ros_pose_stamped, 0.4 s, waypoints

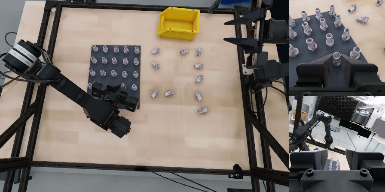R 6 -213 358, 2 100 -8, 94 1 35, 35. L -52 92 44, 78 -28 -56, -35 -94 0, 15. Camera -296 -3 768, 28 0 -96, 4 -100 1
right_pose: {position: {x: 0.0056, y: -0.2130, z: 0.3579}, orientation: {x: -0.423, y: -0.599, z: -0.563, w: 0.382}}
right_gripper: {position: 0.0346}
left_pose: {position: {x: -0.0520, y: 0.0924, z: 0.0441}, orientation: {x: 0.871, y: -0.156, z: 0.460, w: 0.080}}
left_gripper: {position: 0.0146}

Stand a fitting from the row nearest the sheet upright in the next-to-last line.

right_pose: {position: {x: 0.0046, y: -0.2083, z: 0.3537}, orientation: {x: -0.426, y: -0.604, z: -0.556, w: 0.380}}
right_gripper: {position: 0.0352}
left_pose: {position: {x: -0.0532, y: 0.0933, z: 0.0424}, orientation: {x: 0.871, y: -0.158, z: 0.458, w: 0.080}}
left_gripper: {position: 0.0352}
